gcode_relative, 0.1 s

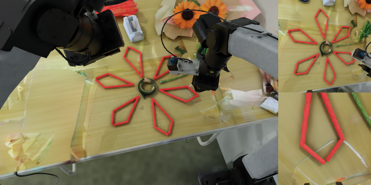R 290 -279 77, 2 2 -100, 88 -47 1, 28. L 304 -12 321, 44 -31 -84, 1 -94 34, 27. Camera -4 1 703, 44 -13 -89, -23 -97 3

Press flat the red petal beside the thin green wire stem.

T1 G91 G1 X0.3 Y0.2 Z0.6 A0.0 B0.0 C0.0 S28.1
T2 G91 G1 X0.0 Y0.0 Z0.0 A0.0 B0.0 C0.0 S27.9
